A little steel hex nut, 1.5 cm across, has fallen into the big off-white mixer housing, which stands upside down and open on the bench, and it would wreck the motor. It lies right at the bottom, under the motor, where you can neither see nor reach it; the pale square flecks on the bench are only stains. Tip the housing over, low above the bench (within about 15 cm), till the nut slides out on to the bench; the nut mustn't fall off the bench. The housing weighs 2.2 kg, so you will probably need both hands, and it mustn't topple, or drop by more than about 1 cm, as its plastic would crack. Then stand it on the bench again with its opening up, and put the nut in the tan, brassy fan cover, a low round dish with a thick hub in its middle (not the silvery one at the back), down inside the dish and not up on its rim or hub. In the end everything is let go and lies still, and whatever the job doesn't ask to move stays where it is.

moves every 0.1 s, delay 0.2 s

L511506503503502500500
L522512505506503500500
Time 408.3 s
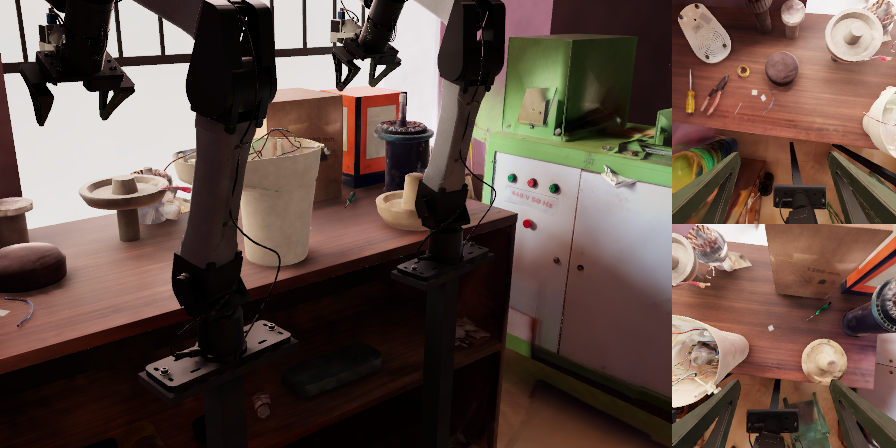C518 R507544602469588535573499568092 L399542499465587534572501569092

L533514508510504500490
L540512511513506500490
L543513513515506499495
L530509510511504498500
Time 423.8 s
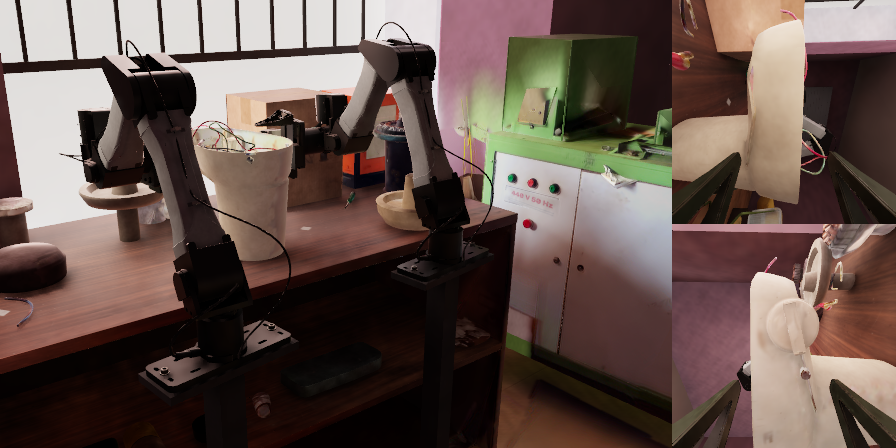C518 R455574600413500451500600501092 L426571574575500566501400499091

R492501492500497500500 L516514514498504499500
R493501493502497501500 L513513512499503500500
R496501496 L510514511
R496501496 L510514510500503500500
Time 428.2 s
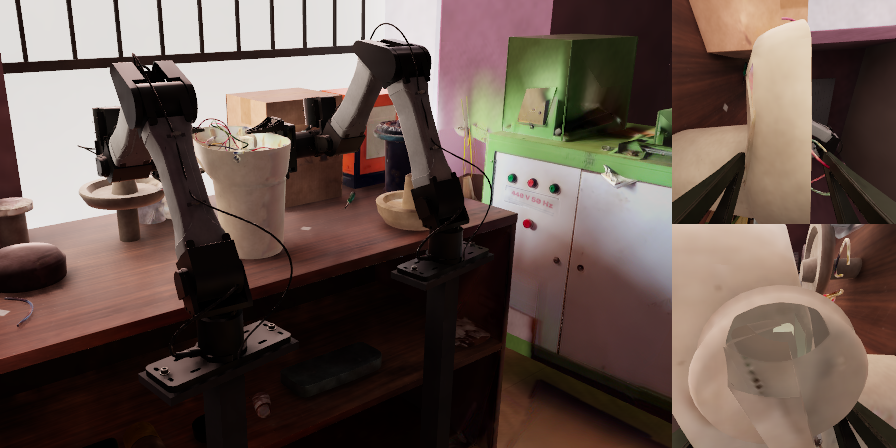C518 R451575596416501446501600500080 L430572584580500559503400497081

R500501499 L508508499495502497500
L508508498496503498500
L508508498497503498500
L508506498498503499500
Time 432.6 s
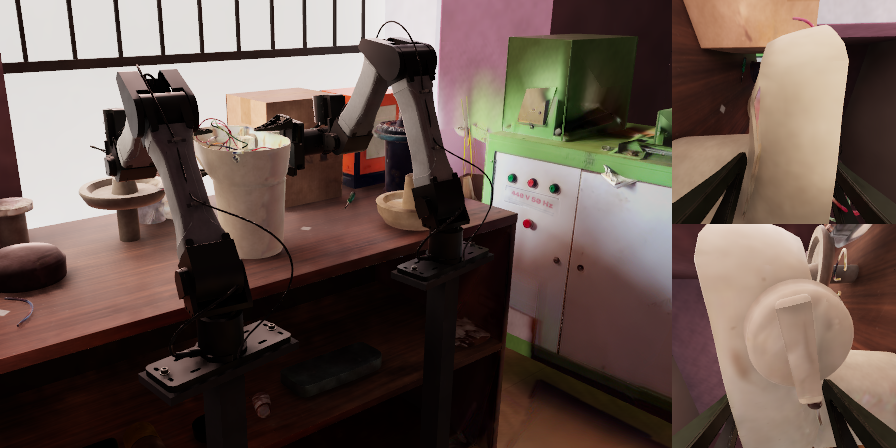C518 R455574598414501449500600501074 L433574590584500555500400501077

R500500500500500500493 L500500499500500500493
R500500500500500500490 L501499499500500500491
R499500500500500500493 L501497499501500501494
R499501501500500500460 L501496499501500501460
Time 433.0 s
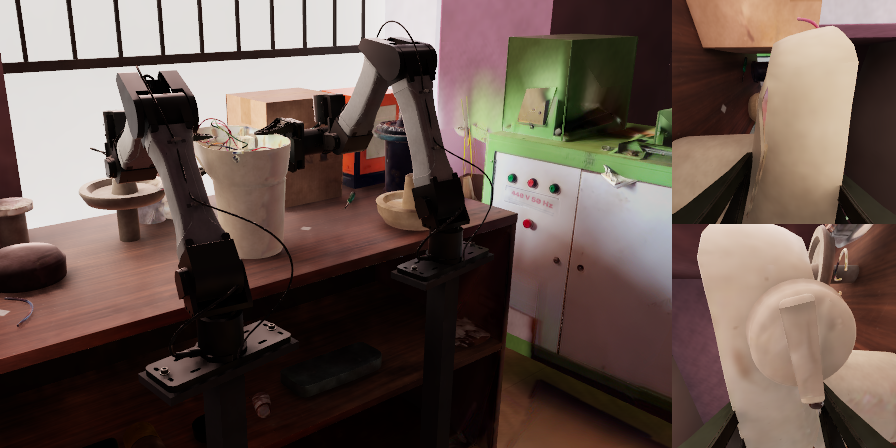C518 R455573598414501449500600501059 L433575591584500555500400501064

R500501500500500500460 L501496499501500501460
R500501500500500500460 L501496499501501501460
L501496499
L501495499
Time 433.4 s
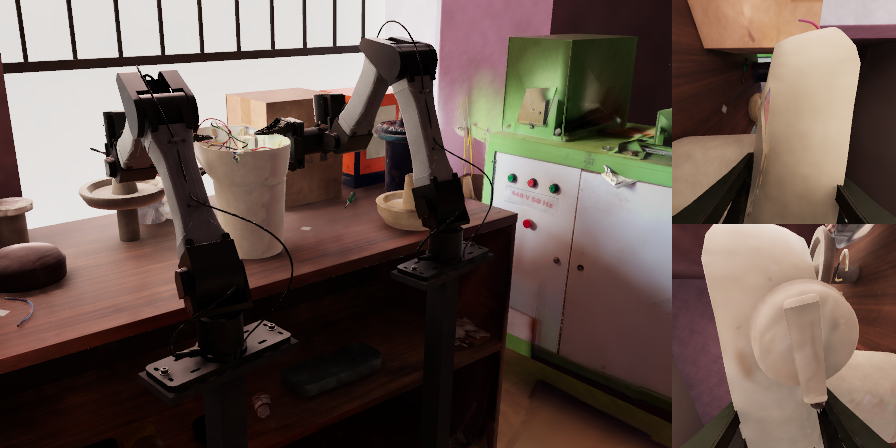C518 R455573598414501449500600501058 L433575591583501555500400501062

L501495499
L501496499
L501496499
L501496499
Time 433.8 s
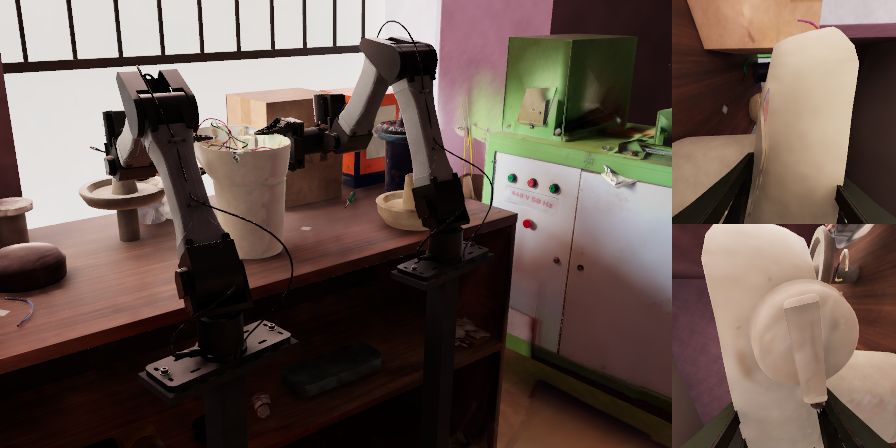C518 R455573598414501449500600501058 L433575591583501555501400501062

L501496499
L501496499
L501496499
L501496499
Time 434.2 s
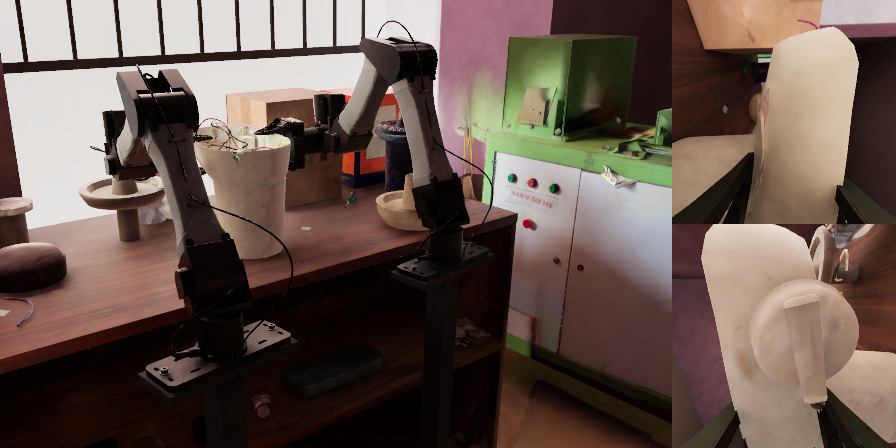C518 R455573598414501449500600501058 L433575591583501555501400501062

L501496499
L501496499
L501496499
L501496499
L501497499
L501497499
L501497499
L501497499
L501497499
L501497499
L501497499
L501497499
L501497499
L501497499
R499488500 L500486500
R499476499 L499476501
R499468499502500501490 L499467501502500501490
R498459500505499503490 L500458500504500502490
R498459499505498504490 L500458500505500502490
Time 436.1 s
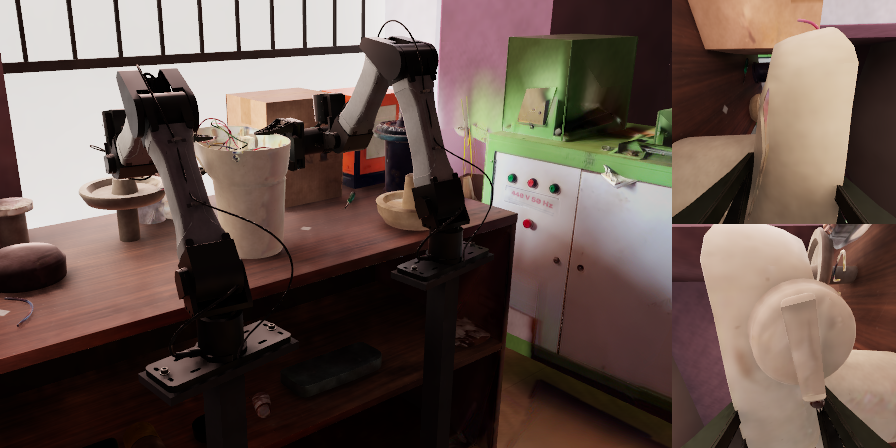C518 R455573598413501450502600500058 L433575591583501555501400501062

R499460499506497505490 L500459499505500502490
R499460498506497505490 L500459499506501502490
R499460498505497505490 L500459499505501502490
R499461498504497504490 L500461499504500502490
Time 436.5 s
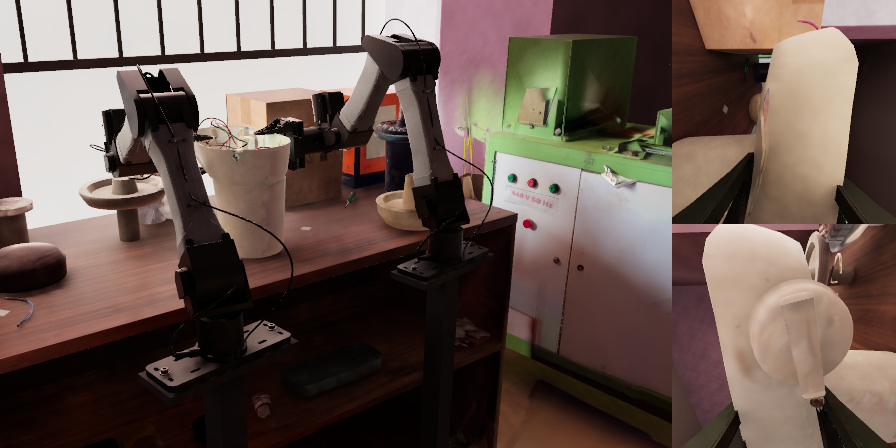C518 R454573598413502451503600499058 L433575591583501555501400502062

R499463498503497504490 L500462499503500501490
R499465498504497504490 L500464499504500502490
R499470499504498503490 L500470500504500502490
R500481499 L500481500
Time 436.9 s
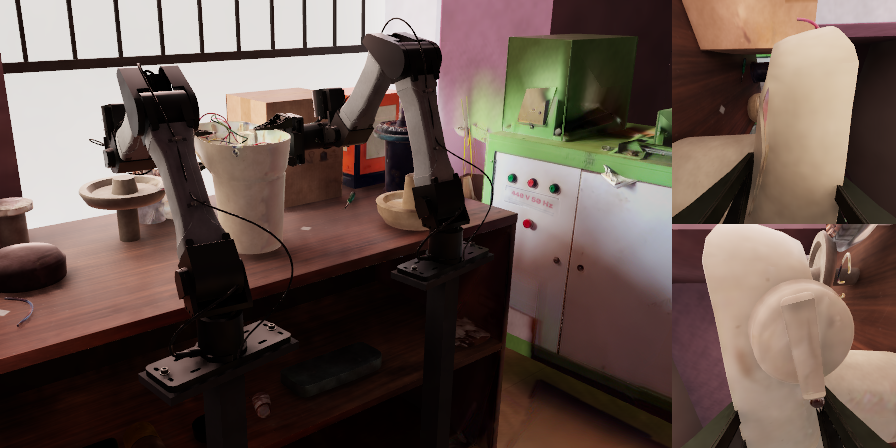C518 R454570598413501450501600501058 L433571591584501555501400500062

R500493499 L500494500
R500503499 L500503500
R500505500 L500506501
R500505500 L500506501
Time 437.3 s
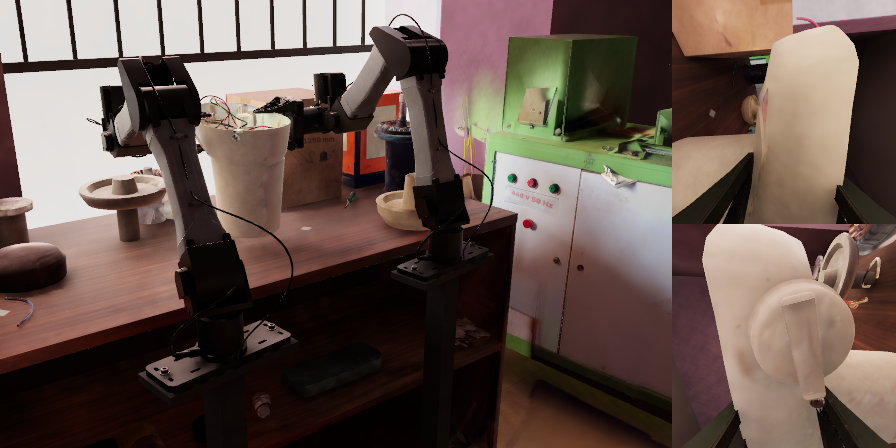C518 R454562598414501450498600504058 L433563591584501555503400496062

R500505500 L500505501
R500505500 L500505501
R494501490503497502490 L514501503503503501490
R489498480506494504490 L529497504506506503490
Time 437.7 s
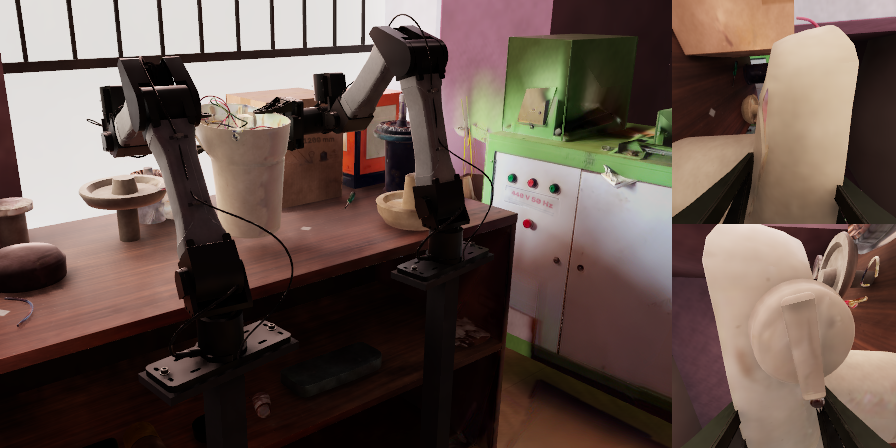C518 R454562598414501450499600503058 L433563591584501555503400497062

R489499479506494504490 L528498504505506503490
R491497480509494506490 L529496503508506505490
R492492480515495509490 L530490503514506509490
R495489480521495513490 L533486502521507513490
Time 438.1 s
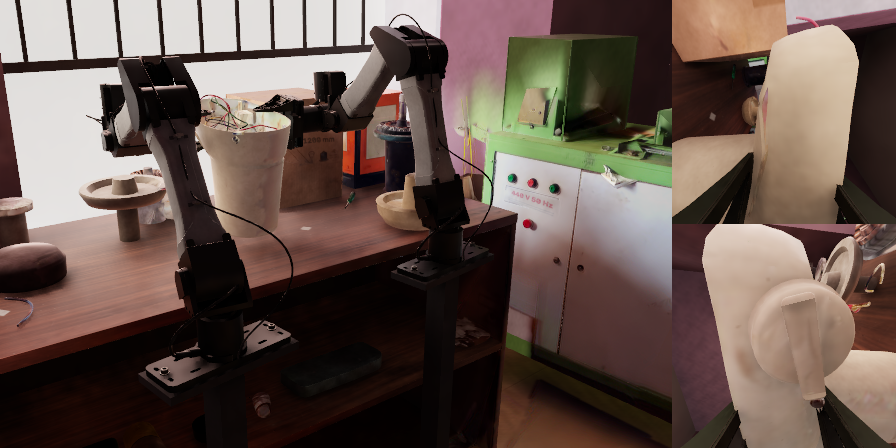C518 R454561598414501449496600508058 L433562591584500555506400492062

R497485480526496516490 L535483501525507515490
R499481480530496519490 L537478501530507517490
R502479480531497519490 L540477500531508518490
R504483481530497519490 L542481501531508517490
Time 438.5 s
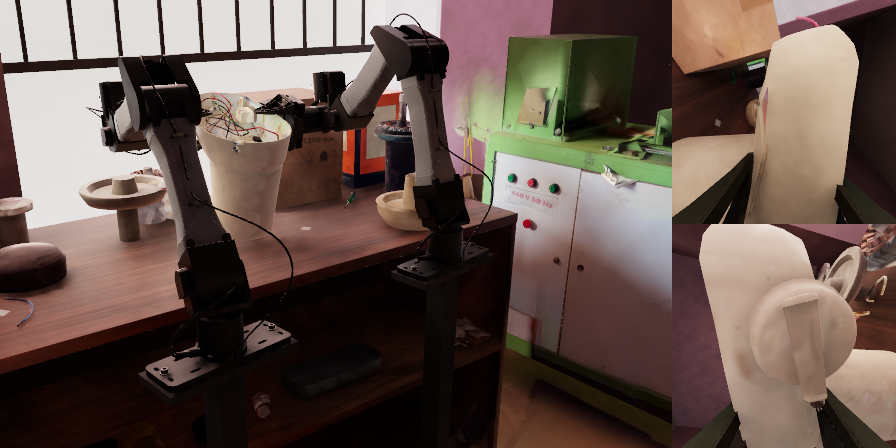C518 R454561598414501449488597521057 L433561591584501554514403480062

R505486482531498519490 L544485501531509517490
R506491482531498519490 L544490501531509517490
R506494481531498518490 L544494500531509517490
R505496481532498519490 L544496499532508518490
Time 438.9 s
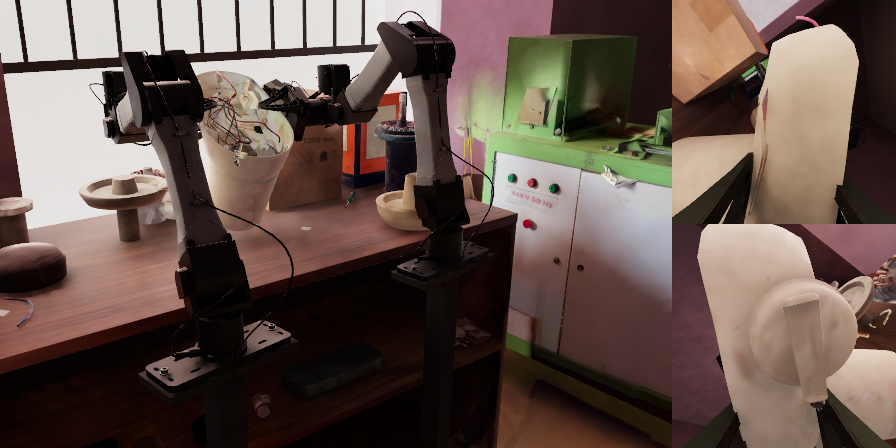C518 R457558597413501451476587544057 L435556591585500553527413458062

R505496481534497520490 L543497498534508519490
R503497482535497520490 L541498498535507519490
R502498482536497520490 L541499498536507519490
R500498483537496521490 L539501498537507519490
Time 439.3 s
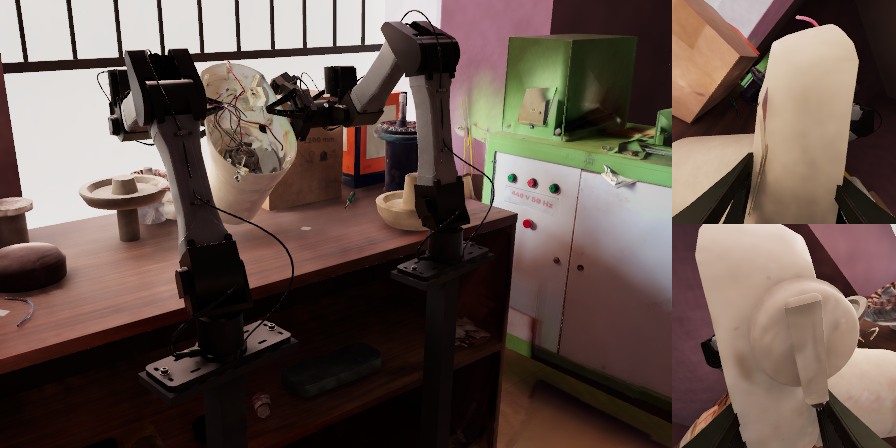C518 R459559597412501453468573561057 L438556590586500551535427441062

R498498483538496521490 L537502498538506520490
R497500483538496522490 L536504498538506520490
R496503484539495522490 L535507498539506520490
R496507485539495522490 L535512498540505521490
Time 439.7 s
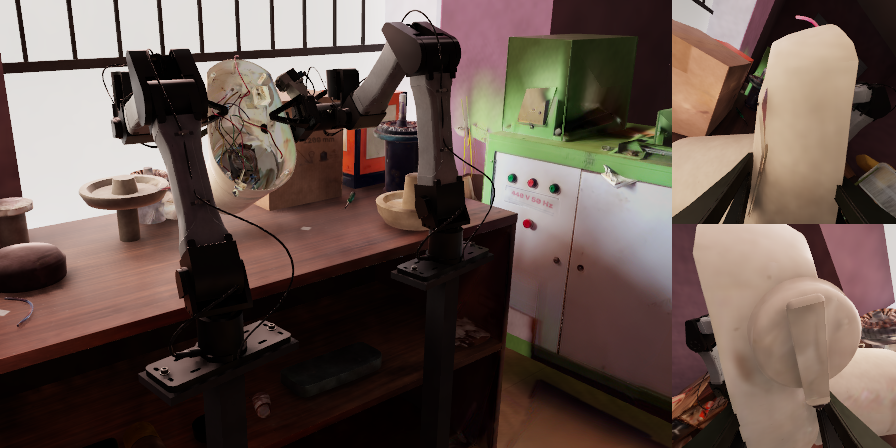C518 R460560597411501454462553576057 L440556590587500550542447427062

R495512485539494522490 L534518499539505520490
R495517486539494522490 L534523500539505520490
R494519487539495522490 L533526501539505520490
R494519487539495521490 L533526502539505520490
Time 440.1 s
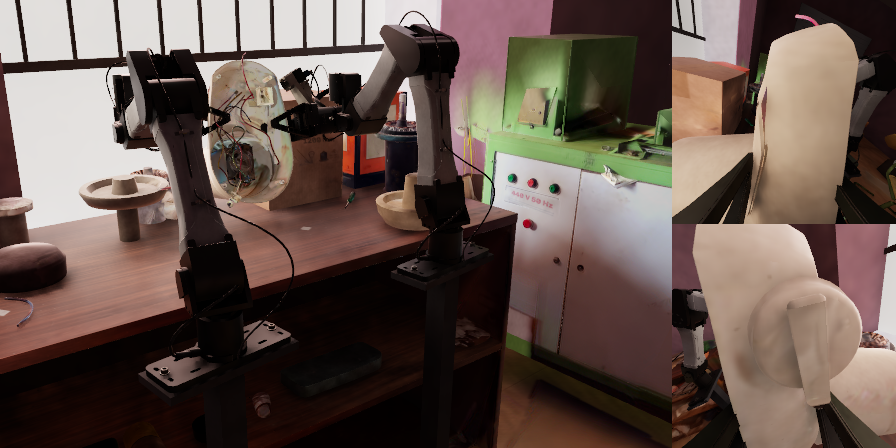C518 R460562597411501455457527586057 L440557589587500549547473416062

R494520487539495521490 L532528502539505520490
R494516486533495518490 L532525503533506517490
R494516486534495518490 L532525504533506518490
R495516486535495519490 L532525503535506519490
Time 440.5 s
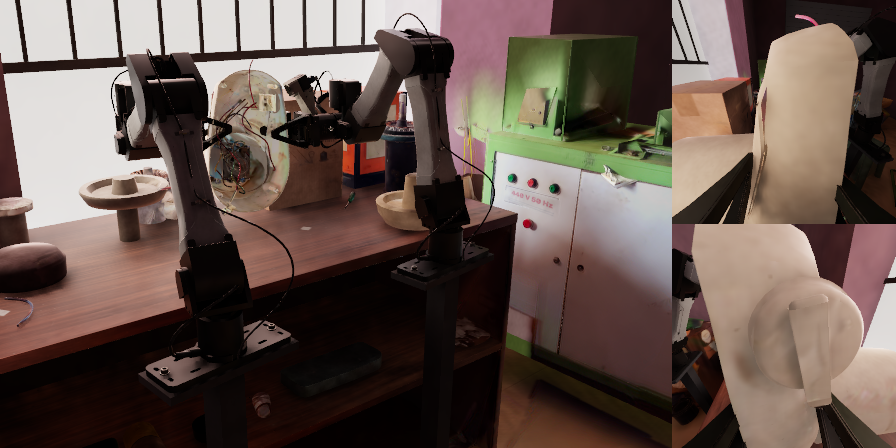C518 R460566597411500454454502589057 L441560588587500550550498413062

R495513485533495518490 L532523503533506517490
R495511485533495519490 L532521503534506518490
R495510485534495519490 L532521503534506518490
R495511485533494518490 L531522503534506518490
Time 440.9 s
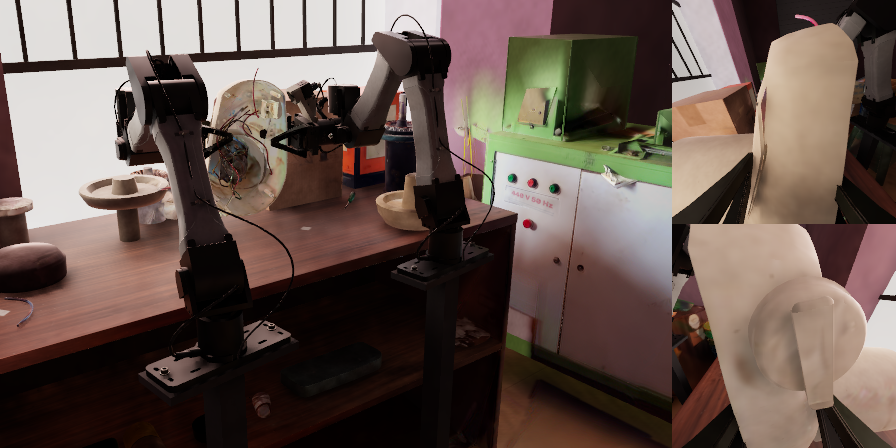C518 R460569598411501455456485588057 L441563587586500550550514414062

R495511484533494518490 L531523503534506518490
R496510484534494518490 L531522503535506518490
R496510483534494518490 L531521503535506518490
R496508483533494518490 L531520503534506518490
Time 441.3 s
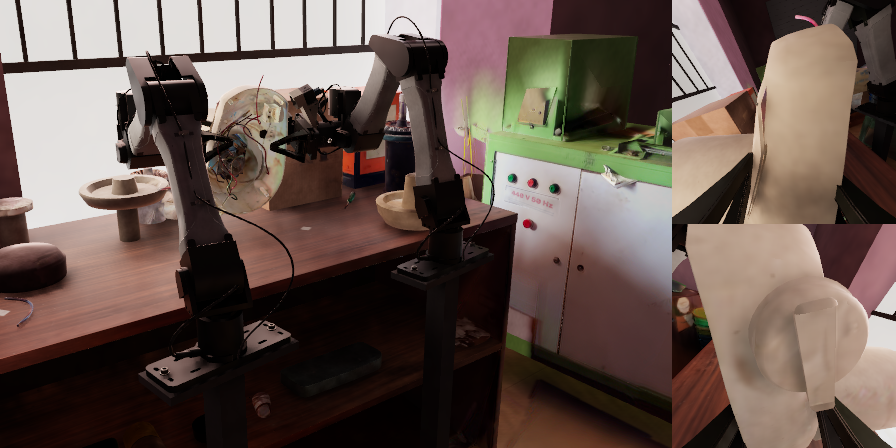C518 R460570599410500456458469585057 L441564587586500550548530418062

R496508482532493517490 L531520503533506518490
R497508481528493515490 L531519503530506516490
R497506481525493513490 L531517503526506514490
R497505481523492512490 L531516502524507512490
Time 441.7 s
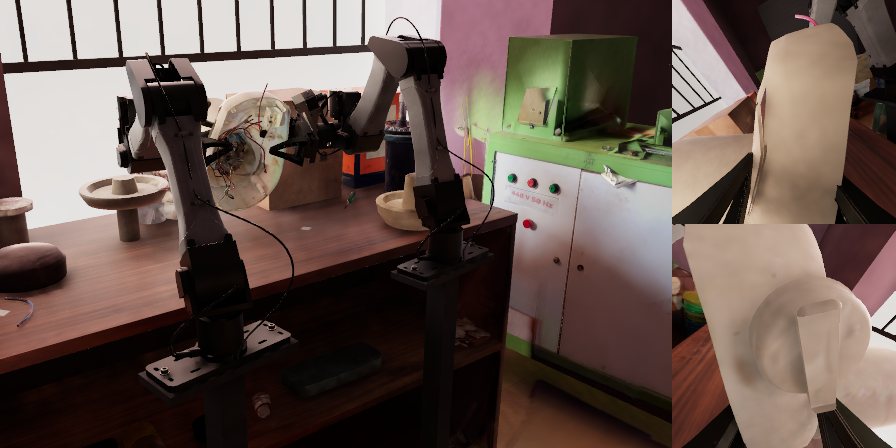C518 R459571599410500457461455580057 L441565587586500550545544422062

R497505480521492511490 L531516502522507512490
R497504480520492511490 L531515502521507511490
R497503480520492511490 L531513502522507511490
R497502480521492511490 L531512502522507512490
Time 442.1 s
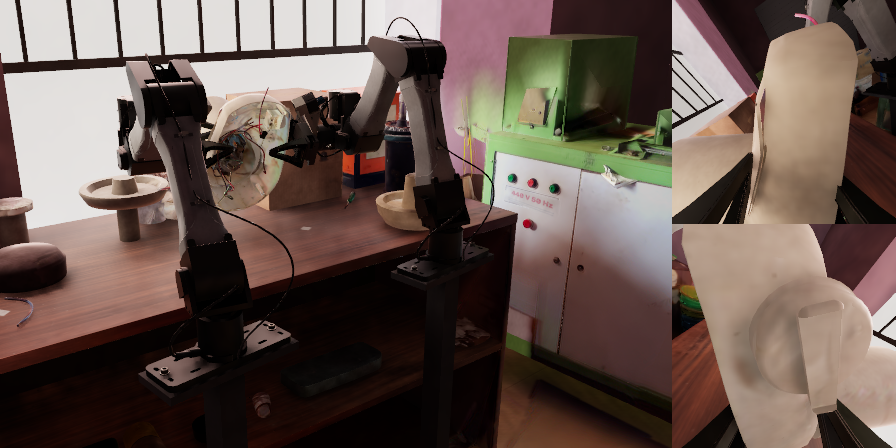C518 R459572600410501457462452579057 L442566587586500551545547424062

R497503480520492511490 L531513502521507511490
R497502480519491510490 L531512502520506511490
R497500480521491512490 L531510502522507512490
R497500480521491511490 L531510502522507511490
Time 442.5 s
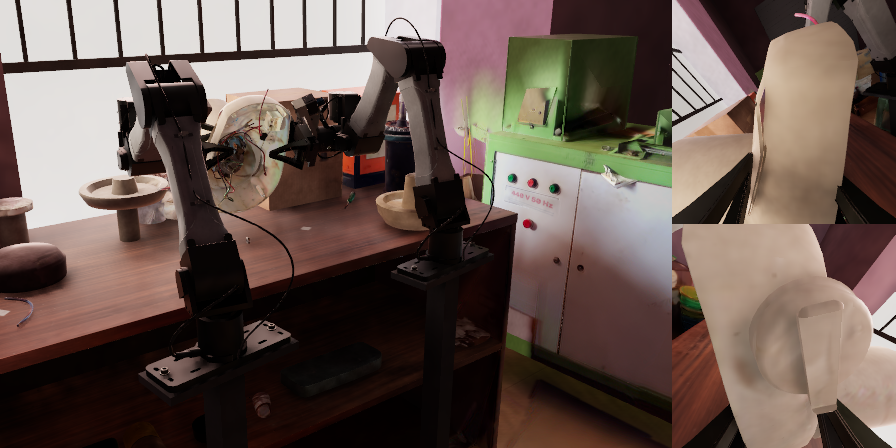C518 R459573600409501458462452579057 L442567587586500550545546424062

R497498480521491511490 L531508501523507512490
R497497480522492512490 L531507501522507511490
R497495479522491512490 L531505501523507512490
R497494479522491512490 L531504501523507512490
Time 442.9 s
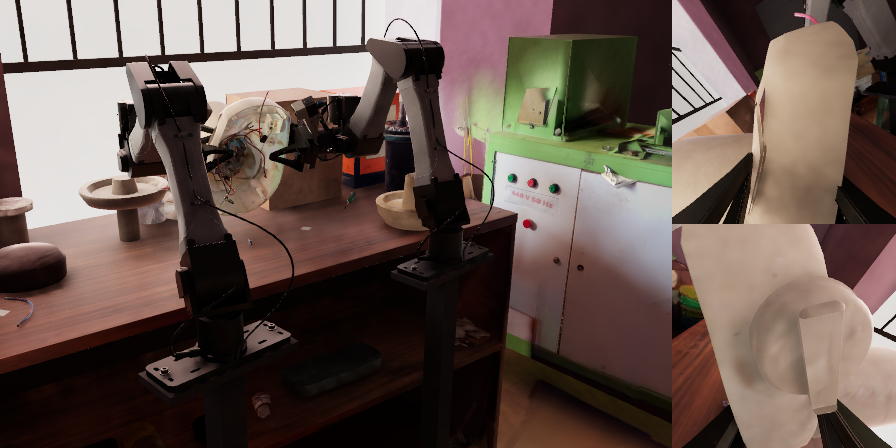C518 R459574600409501458462453580057 L442568587586500551545546423062

R497495479521491512490 L531505501523507512490
R497494479522491512490 L531505501523507512490
R497494479522491512490 L531504501524507512490
R497494479522491512490 L531504501523507512490
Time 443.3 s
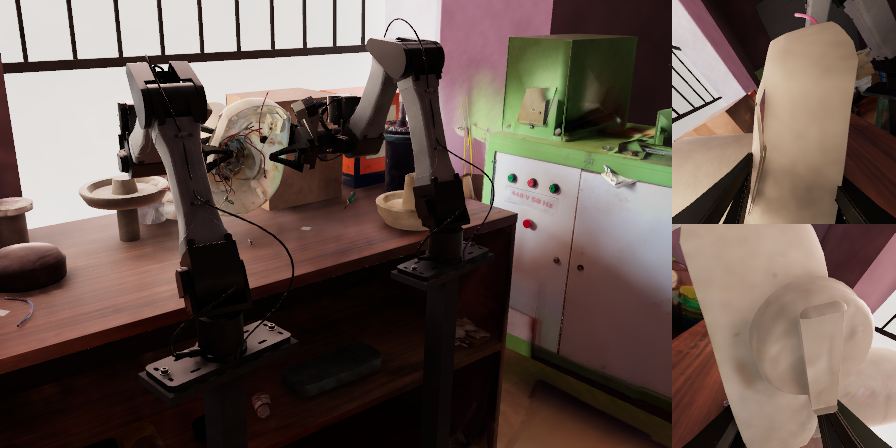C518 R459574600409501458462453580057 L442568587586500551545545423062

R497494479522491512490 L531505501523507512490
R497494479522491512490 L531504501523507512490
R497493479522491513490 L531504501524507512490
R497493479522491513490 L531503501524507512490
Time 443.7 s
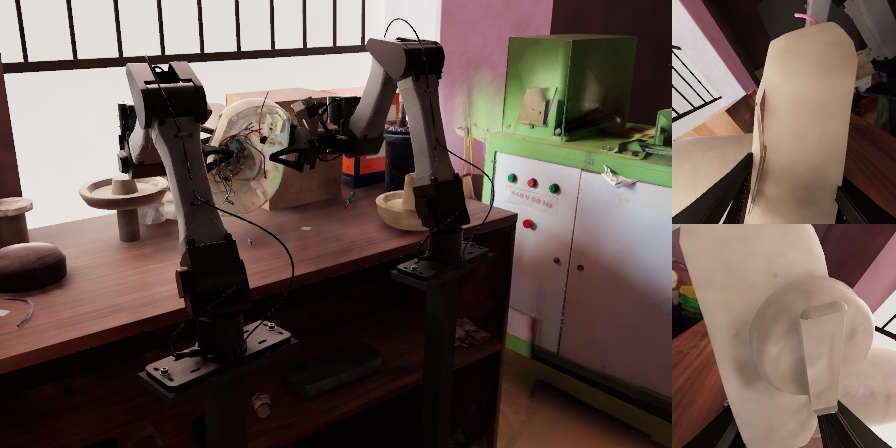C518 R459574600409501458462454580057 L442569587586500551545545423062

R497494479521491512490 L531505501523507512490
R497498479518491510490 L531508502520507511490
R497499479518491509490 L530509502519507510490
R497496480520492510490 L531506502521507511490
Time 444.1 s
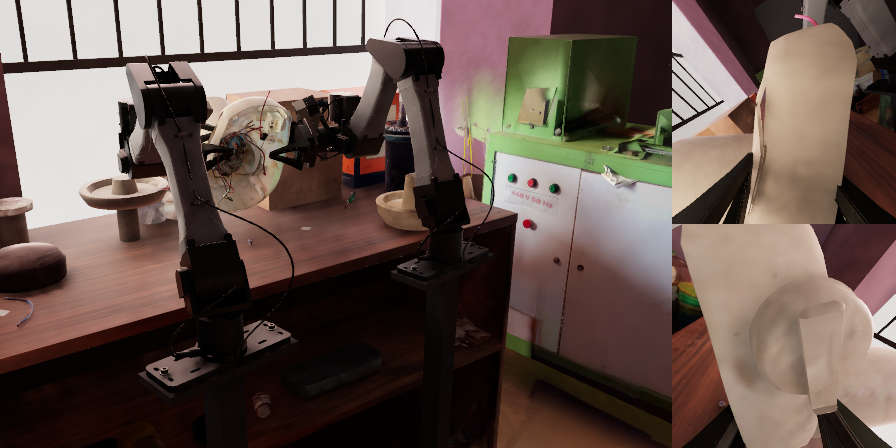C518 R459573600409500458463450579057 L442568587586500551544548425062

R497493480522491512490 L531504502523507512490
R497491479523491513490 L531502501524507513490
R497490479524491513490 L531501501525507513490
R497490479523491513490 L531501501525507513490
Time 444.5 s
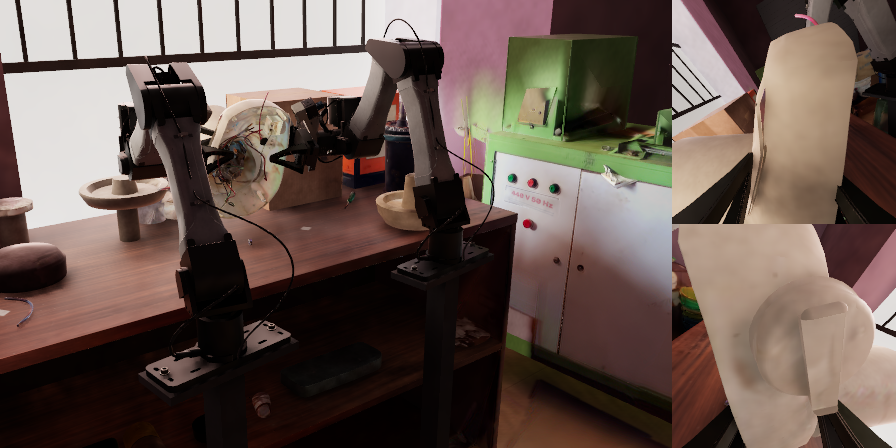C518 R459575600409501458462455581057 L442569587586500551546544422062

R497490479524491514490 L531500501525507513490
R497490479523491513490 L531500501525507513490
R497490480523491513490 L531501501525507513490
R497491480522491512490 L531501501524507512490
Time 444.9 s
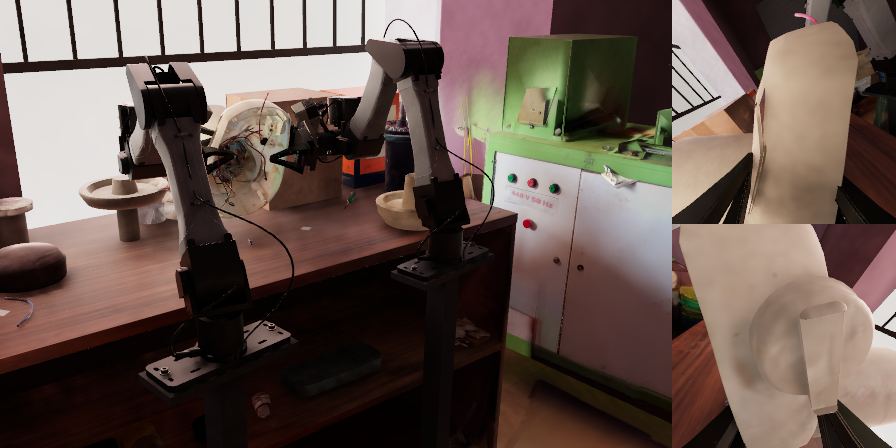C518 R459575600409501458462454580057 L442569587586500551545545423062

R497491480522491512490 L531501501524507512490
R497489479518491510490 L531500501519507510490
R497488479513491508490 L531498502514507507490
R499485478507491504490 L531494501508507504490
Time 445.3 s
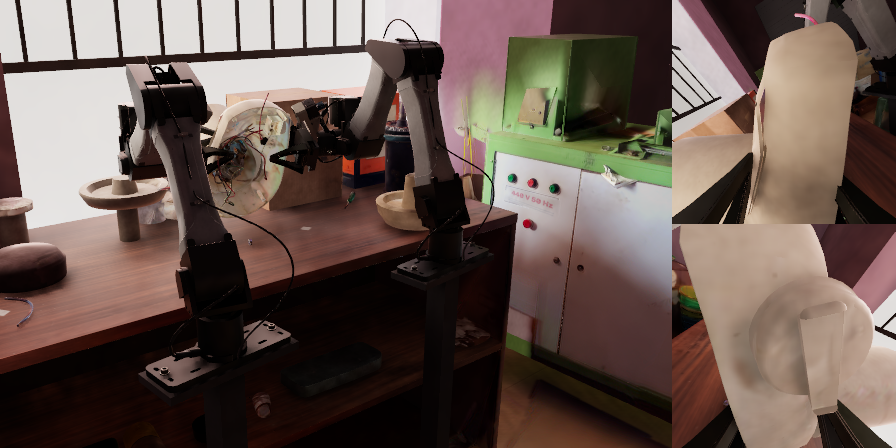C518 R459575600409501458462454580057 L442569587586500551545545423062

R500482477502491502490 L532491500503507502490
R501479475499492500490 L533487499500507500490
R502473474499492501490 L534481498501508500490
R504468473500493501490 L536477496502508500490
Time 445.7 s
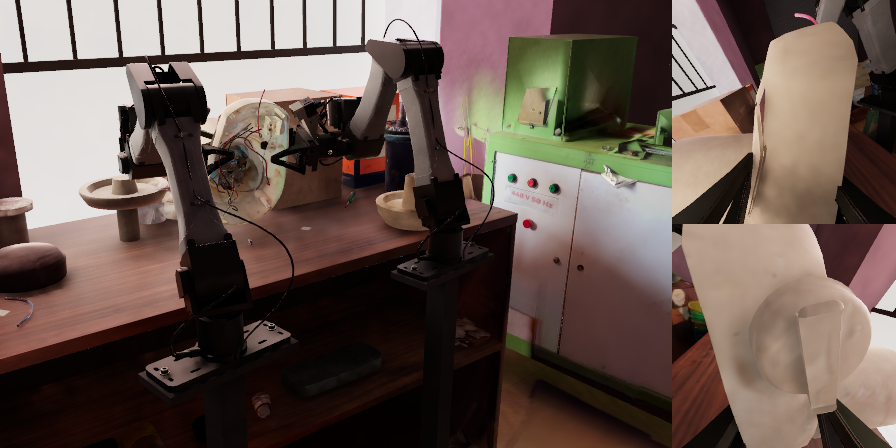C518 R460576599410502457458472586057 L442570587586501551549527417062

R505465473499494501490 L537474495501508500490
R507464472499494501490 L539472494499508499490
R507465472498494500490 L539473494498508499490
R507466473496495499490 L539474494497508498490
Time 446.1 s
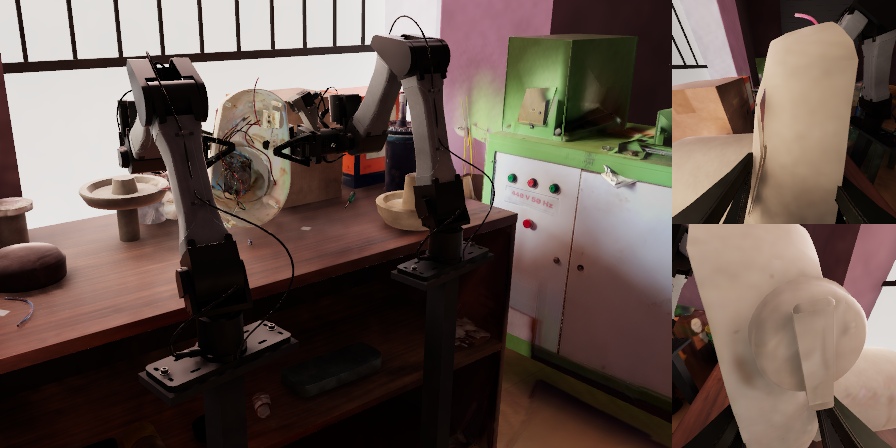C518 R462573596410502456456498590057 L442567586587501550550502413062

R507467473496495499490 L539476494497508498490
R507468474496495499490 L539476494496507498490
R506470474494495498490 L538477494495507497490
R501473473494493498490 L533481492494506497490
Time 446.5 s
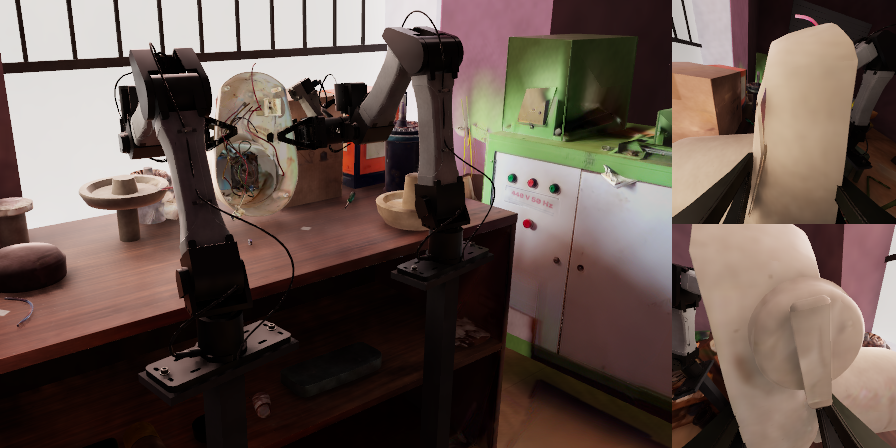C518 R464566593410501456458523588057 L444561584587501549548477415062

R496477471493492497490 L528484489493505496490
R488481467493489496490 L520488484492502496490
R480482463492486496490 L513490478492500495490
R471482460493483497490 L505490474493498495490
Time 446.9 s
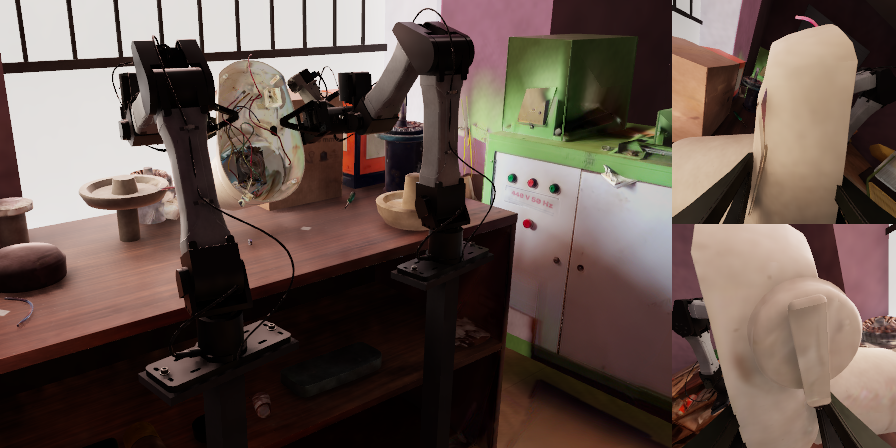C518 R466561590411501455461547579057 L445556582587501550544453423062

R467480460494481497490 L500488473494497496490
R464483459492479495490 L497490472492495495490
R462489457491478494490 L495496471490494493490
R460495456490478493490 L493502471490494492490
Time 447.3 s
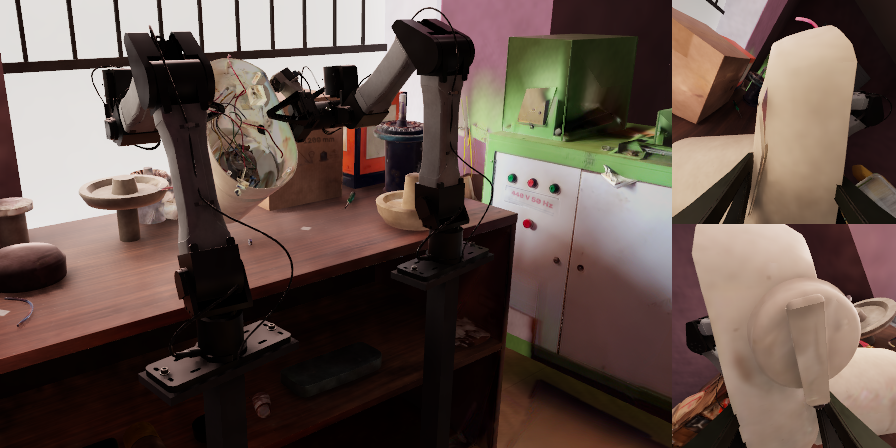C518 R459557583415501447461565565057 L439553574582500557544435438062

R460498456489478492490 L492504472489494491490
R471499464493482495490 L502504482493499494490
R472500462493482494490 L502505482493499494490
R469501459492481493490 L499506480492498492490
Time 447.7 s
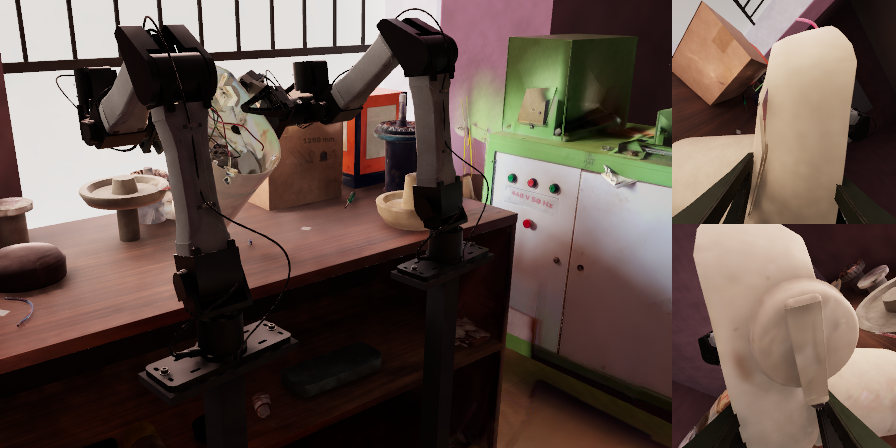C518 R448555575424501436461579548057 L428552564572501569543422455062

R473502462495482495490 L504506482495500494490
R471505460493482492490 L501509481493500492490
R470507458492482490490 L500512481491499489490
R465510454490481488490 L495515477489497486490
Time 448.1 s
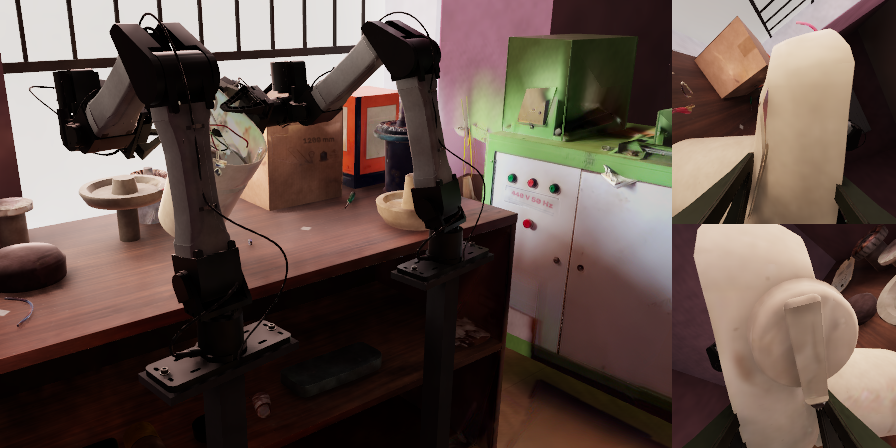C518 R439555571430501429465587536057 L421552558565501576539414468062

R464513453488481485490 L494517477488497484490
R468516455487483482490 L496520481486498481490
R471518457486484480490 L499522483486499479490
R478521460487486481490 L505524488487501480490
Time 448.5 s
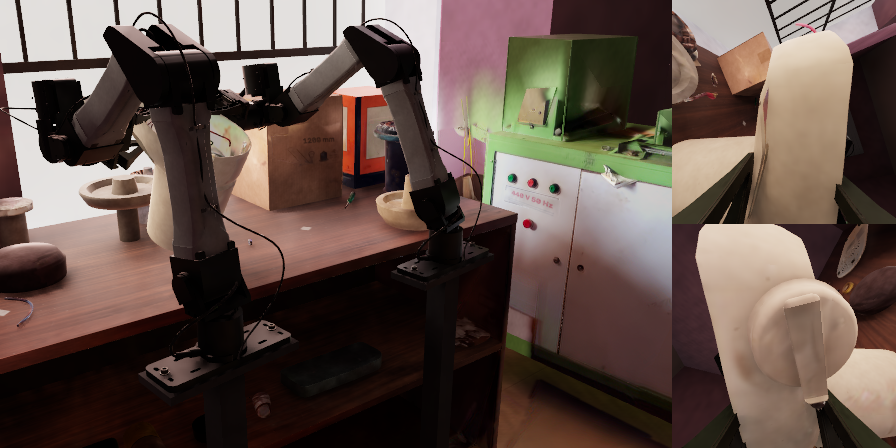C518 R429556564438501421474594522057 L412555550555501584529406482062

R483524463487488481490 L509526492487502480490
R489528467488489482490 L514529497488505481490
R492531469489490483490 L516533500489506481490
R494534474491492486490 L515535500491506484490
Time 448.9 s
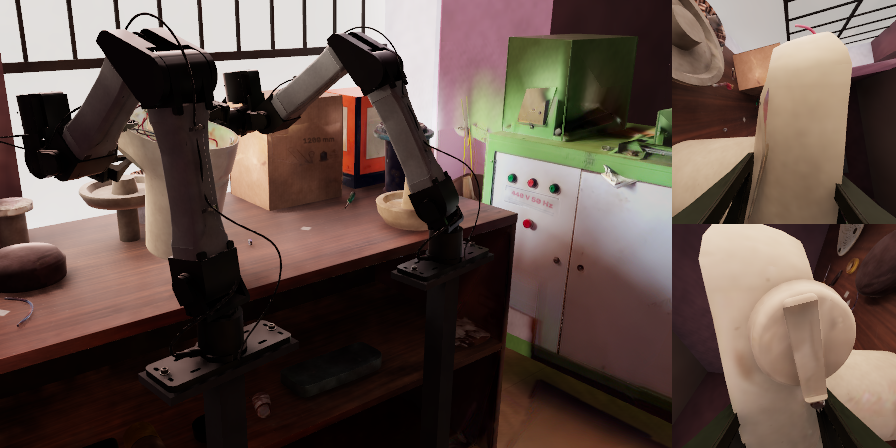C518 R424560561443501418487599510057 L407559545548501588515401492062

R494538479492494487490 L512539500491506485490
R496540484492495487490 L509541498491505486490
R498539488493497488490 L507540497492505487490
R499534489494497489490 L508535496493505489490
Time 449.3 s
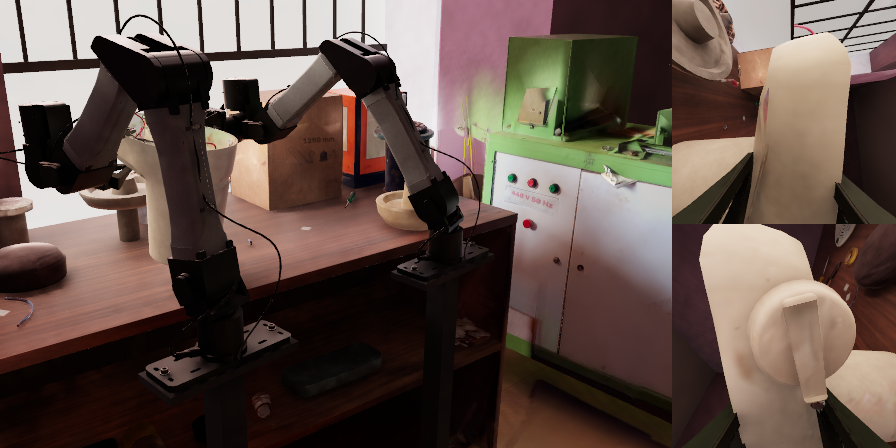C518 R422563560445500416492599506057 L406563545546500589510401495062

R500533492495498490490 L506533495494504490490
R501532494495499491490 L505532494495504490490
R501531495496499492490 L505532494495503491490
R501531496495499492490 L505532494495504491490
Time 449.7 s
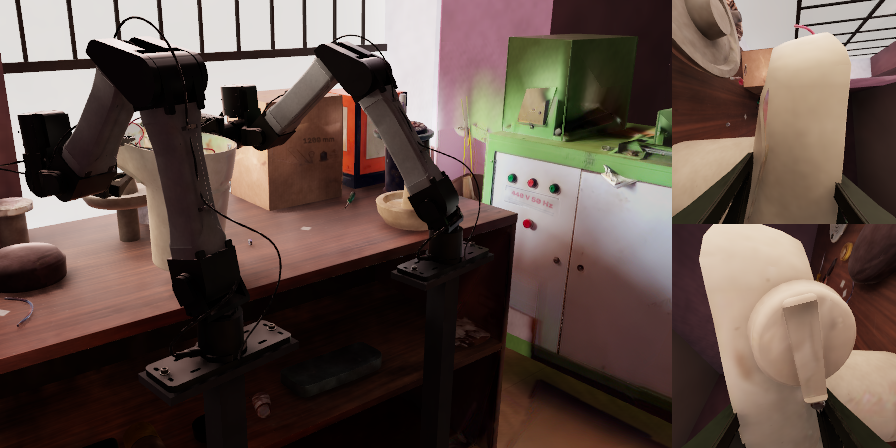C518 R422566560446500416495600504057 L406566545546501589507400497062

R502532496495499491490 L505533494494503490490
R502533496494500491490 L506533494494503490490
R502533496494500490490 L506534494493503489490
R502533496494499489490 L506534494493503489490
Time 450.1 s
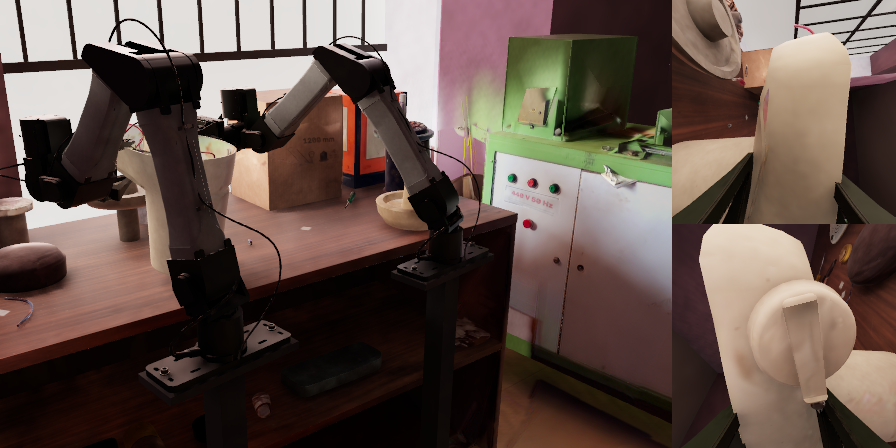C518 R422567560446500416493600505057 L406567545546500589508400496062

R502533496494499489490 L505534494493503489490
R502532496495500490490 L506532494494503490490
R501529496495500492490 L506530494495503491490
R502528497495500492490 L506529494495503491490
